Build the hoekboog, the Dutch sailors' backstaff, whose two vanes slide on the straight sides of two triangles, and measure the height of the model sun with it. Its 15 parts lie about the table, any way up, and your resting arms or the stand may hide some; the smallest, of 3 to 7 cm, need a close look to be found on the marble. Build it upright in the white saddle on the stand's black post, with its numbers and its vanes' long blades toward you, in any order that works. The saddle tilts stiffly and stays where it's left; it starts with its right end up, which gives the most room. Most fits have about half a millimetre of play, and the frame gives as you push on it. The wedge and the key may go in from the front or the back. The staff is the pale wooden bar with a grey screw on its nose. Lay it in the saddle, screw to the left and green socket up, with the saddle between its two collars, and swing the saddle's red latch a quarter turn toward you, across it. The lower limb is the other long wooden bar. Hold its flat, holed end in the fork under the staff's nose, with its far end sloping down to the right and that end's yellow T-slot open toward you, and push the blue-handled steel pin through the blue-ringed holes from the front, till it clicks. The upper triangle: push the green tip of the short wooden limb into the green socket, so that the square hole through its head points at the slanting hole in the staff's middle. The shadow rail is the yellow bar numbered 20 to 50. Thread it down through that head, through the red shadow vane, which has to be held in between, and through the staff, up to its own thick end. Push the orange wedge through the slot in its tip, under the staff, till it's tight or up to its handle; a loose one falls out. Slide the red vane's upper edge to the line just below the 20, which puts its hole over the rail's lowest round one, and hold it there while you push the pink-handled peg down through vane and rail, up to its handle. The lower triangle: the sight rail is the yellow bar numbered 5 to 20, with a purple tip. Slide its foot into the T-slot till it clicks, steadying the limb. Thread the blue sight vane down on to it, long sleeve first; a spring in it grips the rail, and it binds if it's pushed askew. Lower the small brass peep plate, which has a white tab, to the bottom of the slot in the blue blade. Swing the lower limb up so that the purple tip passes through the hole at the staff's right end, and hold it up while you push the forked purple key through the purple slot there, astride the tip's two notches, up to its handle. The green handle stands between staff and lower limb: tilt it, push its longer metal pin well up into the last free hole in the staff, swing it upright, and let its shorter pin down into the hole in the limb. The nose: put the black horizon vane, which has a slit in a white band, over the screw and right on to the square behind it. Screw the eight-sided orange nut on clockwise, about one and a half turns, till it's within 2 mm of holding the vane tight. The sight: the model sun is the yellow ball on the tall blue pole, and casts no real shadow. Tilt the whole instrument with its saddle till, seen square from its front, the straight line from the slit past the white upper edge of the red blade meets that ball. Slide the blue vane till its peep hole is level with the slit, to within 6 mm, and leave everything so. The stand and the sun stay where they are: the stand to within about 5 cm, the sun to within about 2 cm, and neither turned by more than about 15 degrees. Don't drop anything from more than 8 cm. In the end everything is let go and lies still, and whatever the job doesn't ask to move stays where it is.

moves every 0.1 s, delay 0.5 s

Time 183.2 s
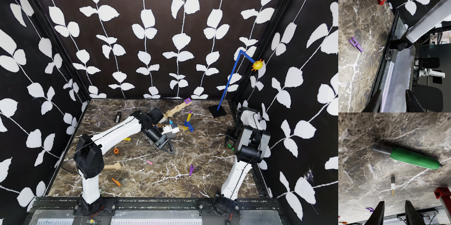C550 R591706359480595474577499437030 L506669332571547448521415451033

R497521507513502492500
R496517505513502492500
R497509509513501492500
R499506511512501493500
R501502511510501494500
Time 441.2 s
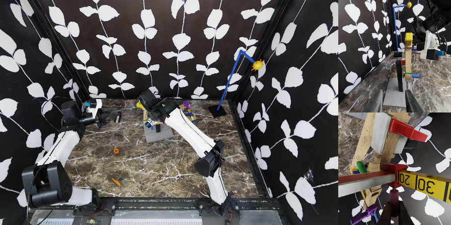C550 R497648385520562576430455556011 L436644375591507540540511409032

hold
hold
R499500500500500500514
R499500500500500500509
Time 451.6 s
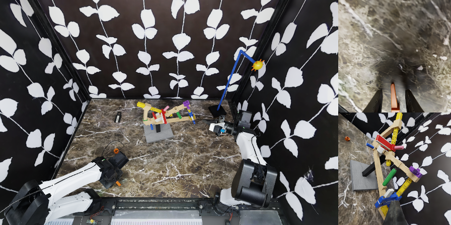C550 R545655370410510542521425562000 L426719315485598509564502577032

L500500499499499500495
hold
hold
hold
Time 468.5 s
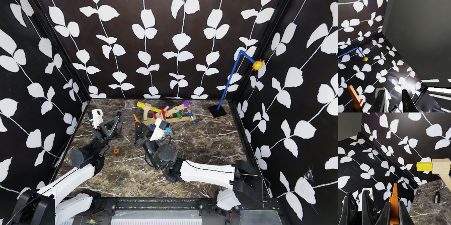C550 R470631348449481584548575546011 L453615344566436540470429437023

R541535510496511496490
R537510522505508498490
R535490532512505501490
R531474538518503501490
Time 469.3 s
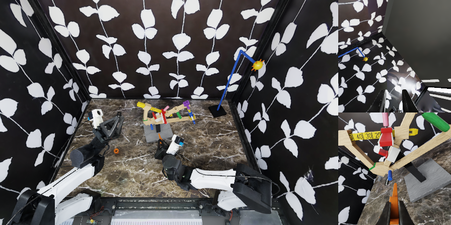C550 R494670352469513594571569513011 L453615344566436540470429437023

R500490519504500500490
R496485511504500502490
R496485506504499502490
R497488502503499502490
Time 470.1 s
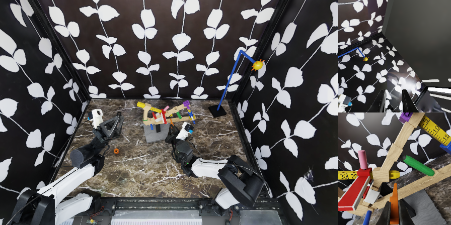C550 R506667372478500598575564517011 L453615344566436540470429437023

R499491501
R500495500
hold
hold
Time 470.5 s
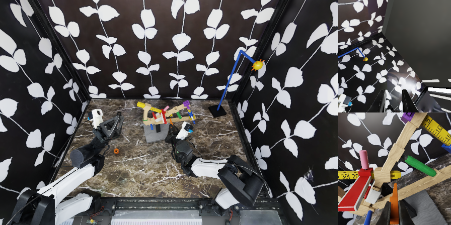C550 R506667372478499597575564518011 L453615344566436541470429437023

hold
hold
R501501503
R501502506
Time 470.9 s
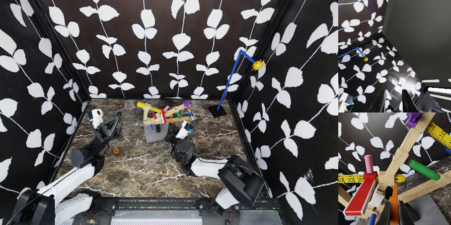C550 R506664372478497597574565519011 L453615344566436541470428437023

R501501505
R499503505
R498503505
R498504504
R499503503
R499503501
R499503501
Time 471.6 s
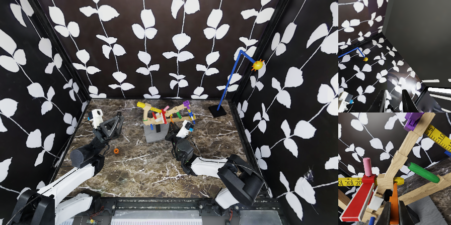C550 R506664374478496597573565519011 L453615344566436541470428437023

R499503501
R499503501
R499503501
hold
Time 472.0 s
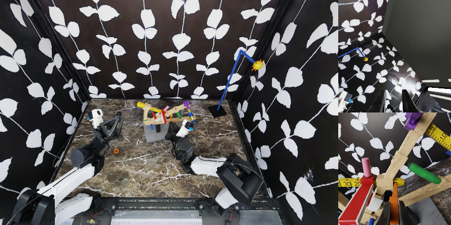C550 R506664375478496597573565519011 L453615344566436541470428437023

hold
hold
hold
R500500501
R500500503
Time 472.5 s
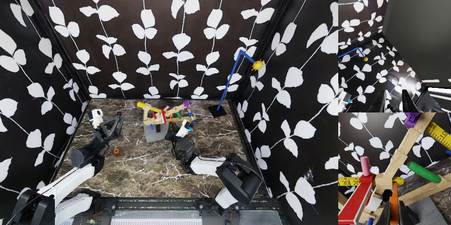C550 R506665375478497597574565519011 L453615344566436541470428437023

R499499505
R499500505
R498501505
R499501505
R499500503
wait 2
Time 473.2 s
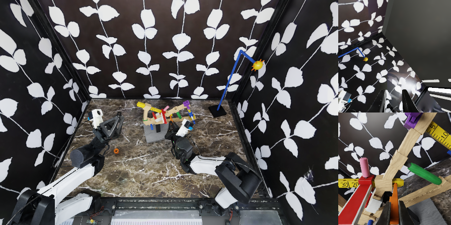C550 R506665376478496597574565519011 L453615344566436541470428437023

hold
R500500502
R499500503
R499501505
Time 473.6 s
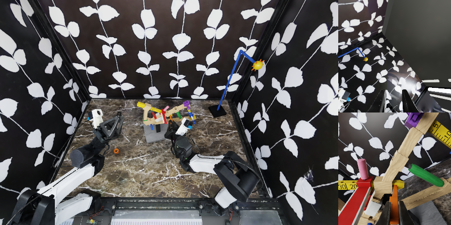C550 R505665377478496597574565519011 L453615344566436541470428437023

R500503506
R499502506
R498500505
R498499505
R500499505
R501500505
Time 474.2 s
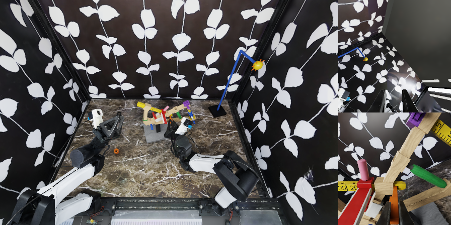C550 R505664378477496597573565520011 L453615344566436541470428437023

R501501506
R500501506
R499502506
R498500505
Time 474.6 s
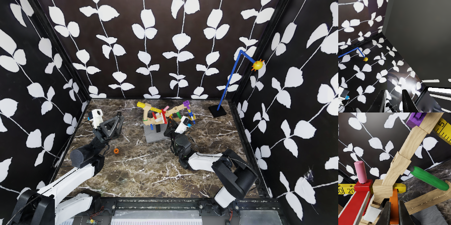C550 R505664380478496597573565519011 L453615344566436541470428437023

R498499504
R499499504
R500498505
R500499506
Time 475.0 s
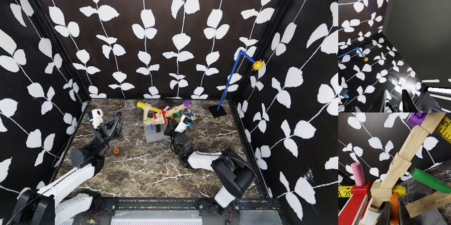C550 R504665382477496597573565520011 L453615344566436541470428437023

R500500507
R500500500
hold
R500500499
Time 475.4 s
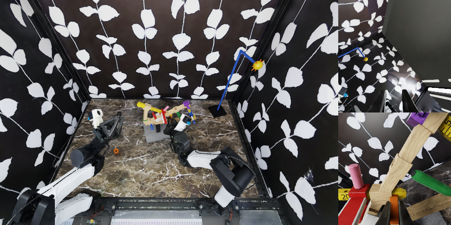C550 R504664383478496597573565519011 L453615344566436541470428437023

R501500498
R501500498
R502500497
R502500496
R503500495
R503500494
R503500494
R504500495
R504501495
R504500495
R504500495
R503500497
R503500499500501500519
R502500500500501500519
R502500500500501500515
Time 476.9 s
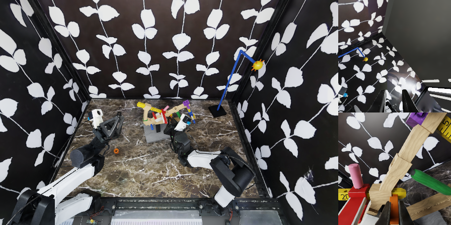C550 R504665383477497597573565519011 L453615344566436541470428437023

hold
hold
hold
hold
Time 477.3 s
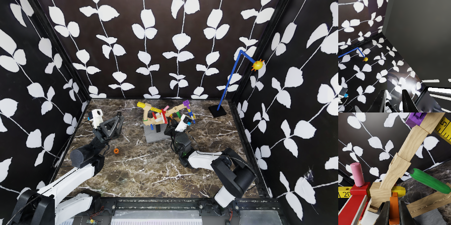C550 R505665382477497597573565520021 L453615344566436541470428437023

hold
hold
hold
hold
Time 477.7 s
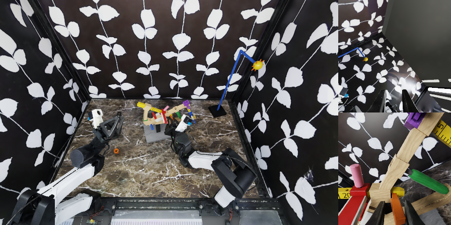C550 R505665382478497597573565519029 L453615344566436541470428437023

hold
R502501498
R504501496
R504501495
R502497496501500501488
R500496498501500501488
R500496499501500501493
R500497500
R500497500
R500497500
R500497500
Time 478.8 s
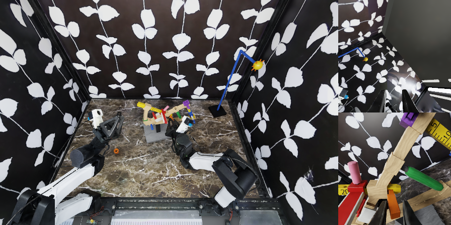C550 R506666381478497597574565519020 L453615344566436541470428437023

R500498500
hold
hold
hold
R500499500500500500484
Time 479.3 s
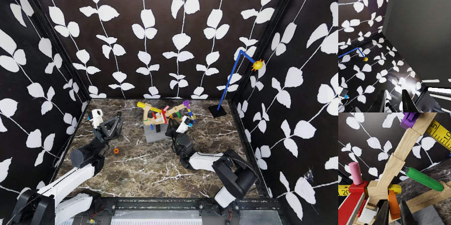C550 R506665381478497597574565519017 L453615344566436541470428437023

R500500500500500500484
R501502501499501499490
R501502501499501499490
R501502501499501499490
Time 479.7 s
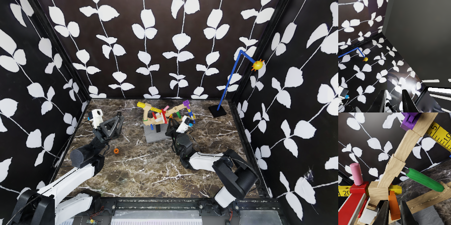C550 R506665381478497597573565519017 L453615344566436541470428437023

R502502501
R501502501
R501502501
R501502501
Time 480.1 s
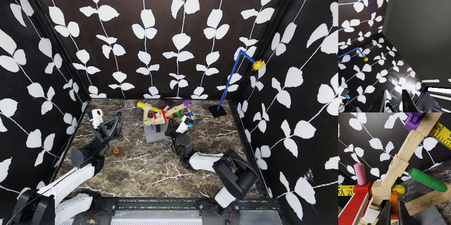C550 R506664380477496597573565521011 L453615344566436541470428437023

R501502501
R501502501
R501502500
R501502500
R500502500
R501502501
R501502501
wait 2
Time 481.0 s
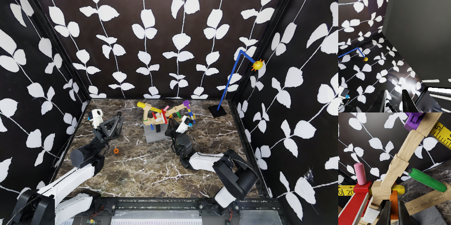C550 R506664380477496597573565520011 L453615344566436541470428437023

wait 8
R502501497500500500514
R503501495500500500505
R503501495
R499497494
R498495495502497501500
R499495495502497501500
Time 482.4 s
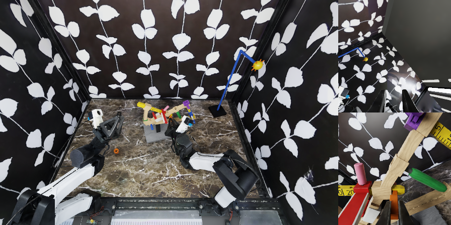C550 R506664380477496597573565520012 L453615344566436541470428437023

R499495495502497501500
R498495495502497501500
R496496497502497501500
R495498500502498501500
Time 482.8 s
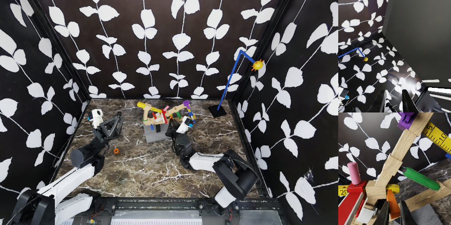C550 R507666380480498598574565517016 L453615344566436541470428437023

R493499502
R492500503
R493500503
R493500503
R494500503
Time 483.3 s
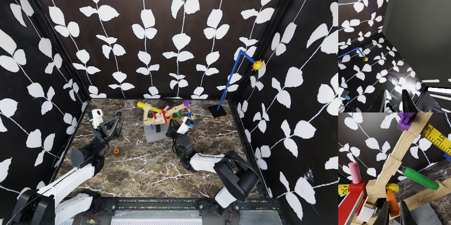C550 R508666380479498598574565517016 L453615344566436541470428437023

R494500503
R494500503
R494500503
R494499502
R495499502
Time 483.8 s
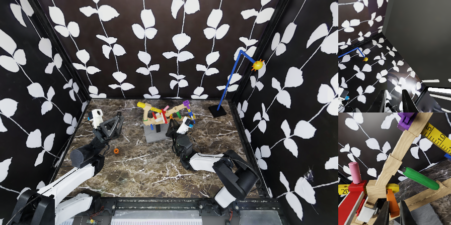C550 R507666380479497598574565518016 L453615344566436541470428437023

R495499501
R496499501
R497499500
R498500499
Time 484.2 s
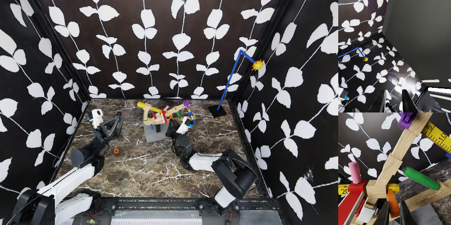C550 R507666380479496598574565518016 L453615344566436541470428437023

hold
hold
hold
hold
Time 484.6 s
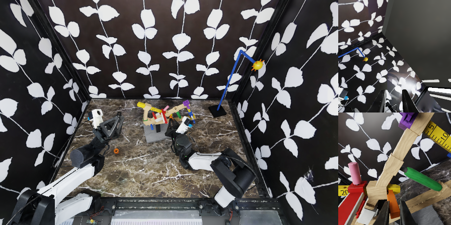C550 R506666381480496598574565518016 L453615344566436541470428437023

R500499499500499500485
R500499499500500500485
R502501500499501500488
R504503501499502499490
R504502501499501499490
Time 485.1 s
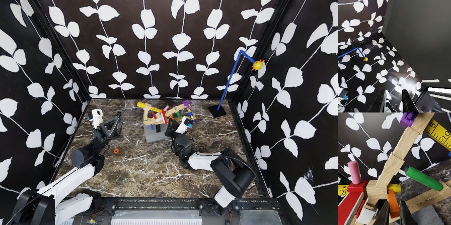C550 R506666381479496598574565518016 L453615344566436541470428437023

R504502500499501500490
R504502500
R503502500
R503502500
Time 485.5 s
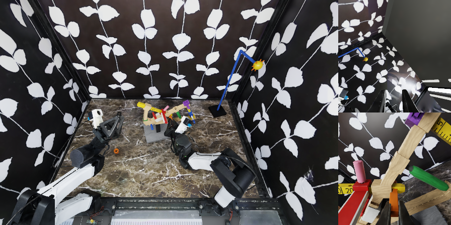C550 R505665380477495597573565521011 L453615344566436541470428437023

R502502500
R501502500
R501502500
R501502499
R501502499
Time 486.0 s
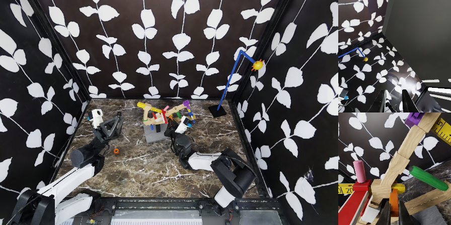C550 R505665380477495597573565521011 L453615344566436541470428437023

R501502499
R501502500
R501502500
R501502500
R501502500
R503501496
R505500492
R506500490
R506500491
R505500491
R506500491
R508500488500503500490
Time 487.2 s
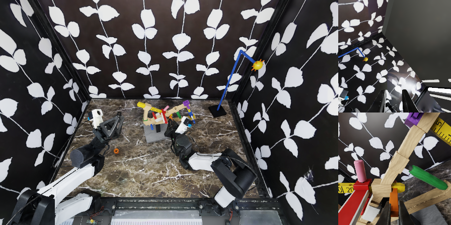C550 R505665380476495597573565521011 L453615344566436541470428437023

R509500488500504500490
R508499491500504500490
R502491491
R498483491504499503490
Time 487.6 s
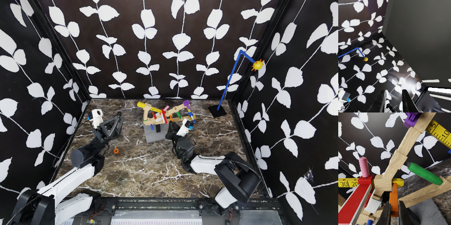C550 R506665376475496597573565522011 L453615344566436541470428437023

R497481490505498504490
R497483490505498504490
R496483490505497504490
R495483490505497504490
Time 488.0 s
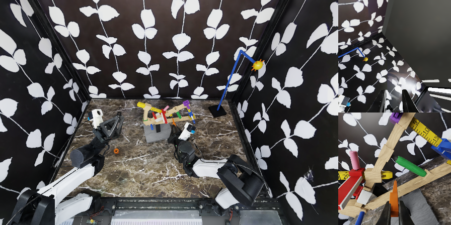C550 R510670373480501598576563515011 L453615344566436541470428437023

R494481493505497504490
R494481496505497504490
R494482498505497504490
R494483498505497504490
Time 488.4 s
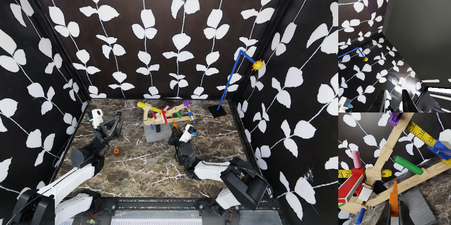C550 R511670370480501598576563515011 L453615344566436541470428437023

R494483498505497504490
R494483499505497504490
R494483499505497504490
R495484499504498503490
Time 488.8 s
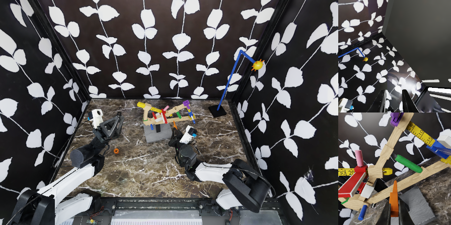C550 R511669368480500598576564515011 L453615344566436541470428437023

R495487499503498503490
R496490500503498502490
R497494501
R498497501
R499500502
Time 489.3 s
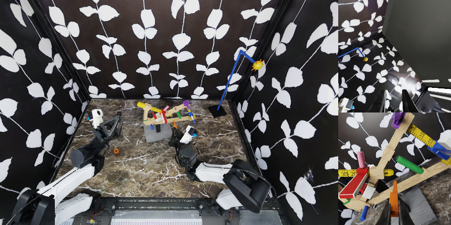C550 R511668368480499598575564516011 L453615344566436541470428437023

R499502502
R500503501
R500504501
R501504501
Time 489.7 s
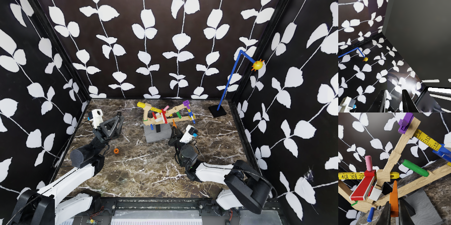C550 R510665367478495597573566520011 L453615344566436541470428437023

R500504501
R500504501
R500503501
hold
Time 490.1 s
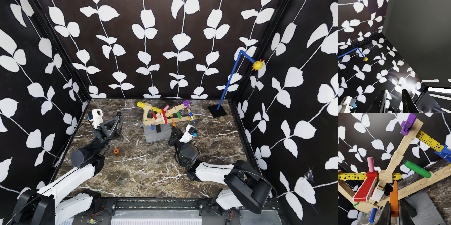C550 R510664367477495597573566521011 L453615344566436541470428437023

hold
hold
R504499494500501499490 L503512503493503504506
R507498488501502498490 L507524506486506508506
R506497482504501494490 L506540504477509514511
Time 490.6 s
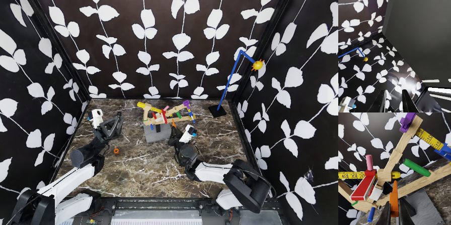C550 R509665367477495597573565520011 L453615344566436541470428437023

R504498477507501490490 L504552503470511517508
R498501478510500483490 L501559499466512519500
R493501479512499478490 L500563497464513520500
R488505482513499474490 L498564497464512519500
R485510483513499471490 L497563495465512518500
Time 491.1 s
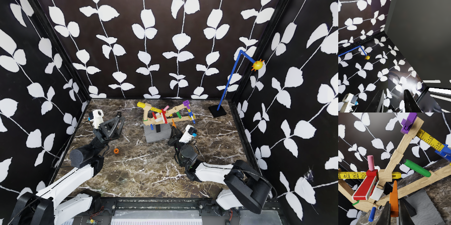C550 R509664366477495597574564521011 L454617344569441543471424441030

R484514484513499468490 L497559494467511516500
R484513484514498467490 L496551492471510515500
R483513483515498466490 L496540490477509513500
R481515483515497466490 L496533488481508512500
